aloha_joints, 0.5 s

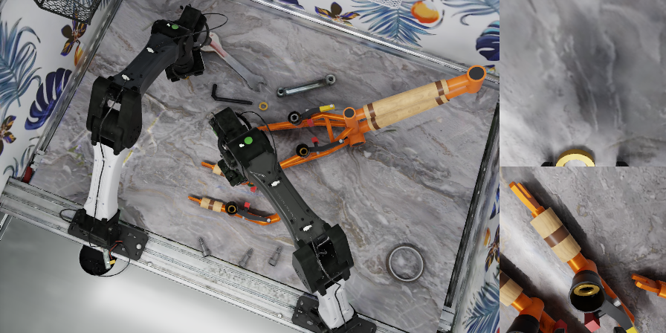R joints 53 119 109 -74 1 -1, 259 34 120, 6 7 -100, 81 -59 0, 32. L joints -3 136 113 -61 -4 -40, 482 287 16, 10 6 -99, 60 -80 1, 39. Camera 15 -73 1181, 23 8 -97, 35 -94 0
[-0.058, 2.372, 1.967, -1.060, -0.070, -0.697, 0.42, 0.927, 2.078, 1.903, -1.294, 0.017, -0.021, 0.33]

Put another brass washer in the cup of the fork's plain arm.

[-0.050, 2.366, 1.938, -1.039, -0.069, -0.701, 0.42, 0.926, 2.078, 1.903, -1.294, 0.017, -0.021, 0.32]
